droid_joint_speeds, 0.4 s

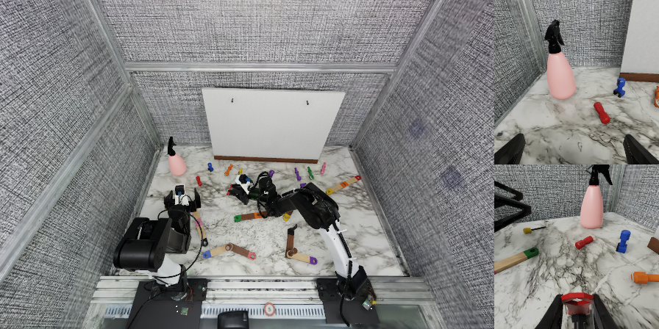R joints 38 137 71 56 -32 -3, 402 127 65, 33 93 -15, 94 -33 0, 28. L joints -1 90 9 73 -13 4, 352 335 118, 97 20 -14, 19 -98 -10, 93. Camera -124 59 886, 64 0 -77, 0 -100 0

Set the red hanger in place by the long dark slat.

[-0.02, -0.30, -0.01, -0.48, 0.02, 0.21, 0.82, 0.00, 0.00, 0.00, 0.00, 0.00, 0.00, 0.00]
